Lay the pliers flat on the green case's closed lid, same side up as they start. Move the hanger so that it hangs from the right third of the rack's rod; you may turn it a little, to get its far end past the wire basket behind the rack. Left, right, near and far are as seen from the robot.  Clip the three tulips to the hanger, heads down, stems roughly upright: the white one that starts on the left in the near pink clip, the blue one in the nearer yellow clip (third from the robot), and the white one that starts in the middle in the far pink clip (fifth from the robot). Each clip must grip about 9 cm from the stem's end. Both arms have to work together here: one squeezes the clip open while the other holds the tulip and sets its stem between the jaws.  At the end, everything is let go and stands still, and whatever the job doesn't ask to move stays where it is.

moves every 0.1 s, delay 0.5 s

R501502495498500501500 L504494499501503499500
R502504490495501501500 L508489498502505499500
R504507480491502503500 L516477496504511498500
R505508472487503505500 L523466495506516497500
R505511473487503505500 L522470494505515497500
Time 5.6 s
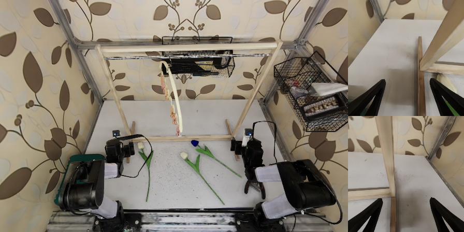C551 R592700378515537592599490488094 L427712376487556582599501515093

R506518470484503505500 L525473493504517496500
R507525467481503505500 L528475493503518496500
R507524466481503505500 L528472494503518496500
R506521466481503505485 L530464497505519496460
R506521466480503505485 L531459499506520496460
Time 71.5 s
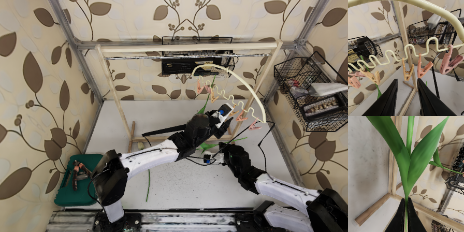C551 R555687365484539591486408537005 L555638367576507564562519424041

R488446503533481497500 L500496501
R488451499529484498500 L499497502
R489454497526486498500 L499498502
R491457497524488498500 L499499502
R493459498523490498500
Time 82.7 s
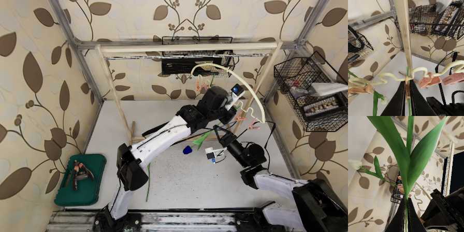C551 R543655365442481579475412460005 L561635375574540555555511418010

R503488504503503501500
R503489503503502502500
R502492501
R501495500
R501496500
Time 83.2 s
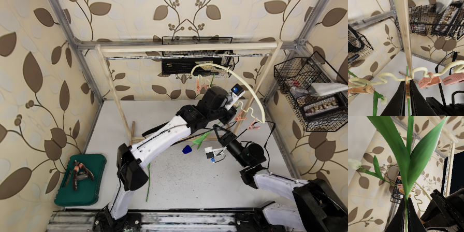C551 R543655365443481580475412461005 L561635375574540555556511418010

R501496499
R500497499
R500497499
R500498499
hold
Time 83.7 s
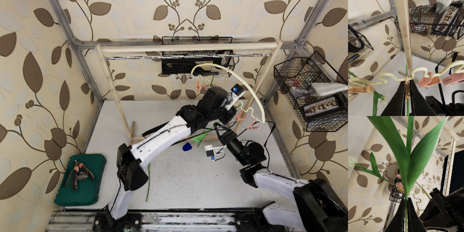C551 R543653366445479581474412460005 L561635375574540555556511418010

hold
hold
hold
hold
hold
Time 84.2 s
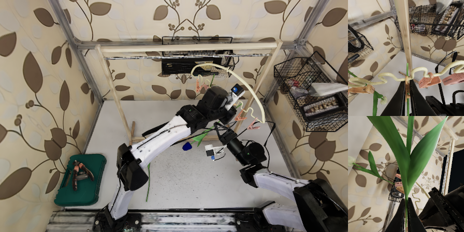C551 R543652366445478580475413459005 L561635375574540555556511418010

L501500499
L501500498500500500504
L502501497
L502500497500500500507
L502500498
L502499498500499500506
L501498499
L501498500501499499507
L501497501501499499505
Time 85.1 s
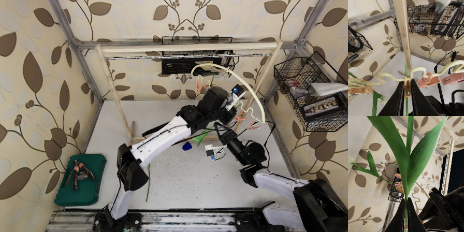C551 R543652366445478580475412459005 L561636374574540554555511417016

L501496501
L501488502503499497500
L502479500504500494500
L502477500505501494500
L502477500505500494507
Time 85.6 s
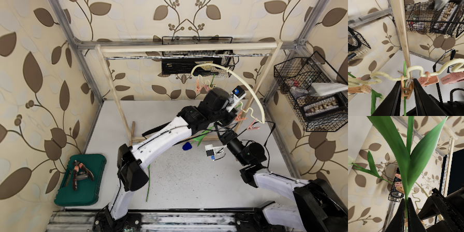C551 R543652366445477580475412459005 L561638373573543554555510417026

L502477500504500494507
L501478501504500494500
L500478503504500494500
L500478503504500494500
L499479503504500495500
